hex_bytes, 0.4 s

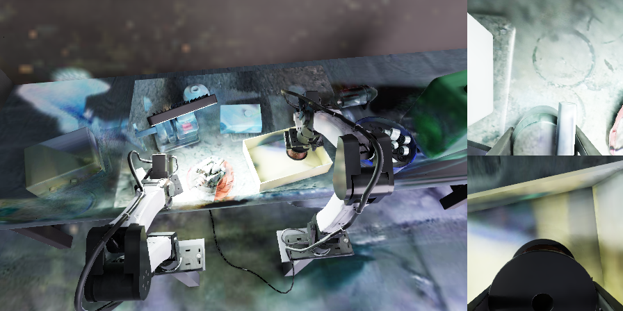R 219 776 534, -2 96 27, 100 -1 10, 80. L -252 823 390, -21 87 44, 91 1 41, 49. Camera 854, -2 84 54, 100 2 0

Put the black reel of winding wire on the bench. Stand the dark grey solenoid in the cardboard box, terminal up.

BD0C976B272990D9FC918962B673DB76784786DF0E
